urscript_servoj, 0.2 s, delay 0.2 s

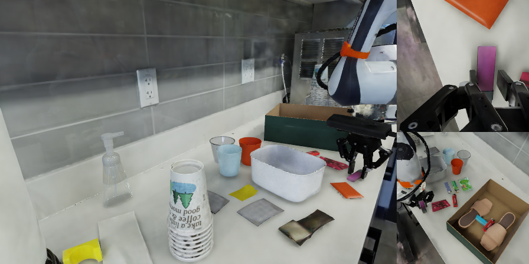R joints 9 9 -38 -161 23 167 43, 302 -210 17, 0 0 -100, 100 -7 0, 28. Camera 84 534 373, 75 -58 -32, -62 -79 -4
servoj([0.1634, 0.1534, -0.6719, -2.8034, 0.3964, 2.9071, 0.7451])
rq_move(171)

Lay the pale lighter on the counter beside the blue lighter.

servoj([0.1469, -0.2871, -0.8361, -2.7545, -0.3623, 2.5370, 1.2402])
